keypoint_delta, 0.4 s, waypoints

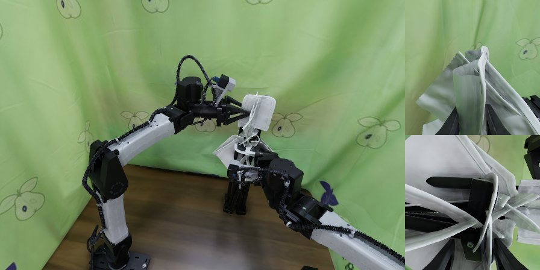R 182 459 510, -6 7 100, -1 -100 7, 47. L 136 340 585, 100 -1 -10, -10 0 -100, 29. Camera 799, 0 60 80, 100 0 0

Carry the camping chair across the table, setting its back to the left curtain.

R500497500501480501501518498 L501501499501501504500502494
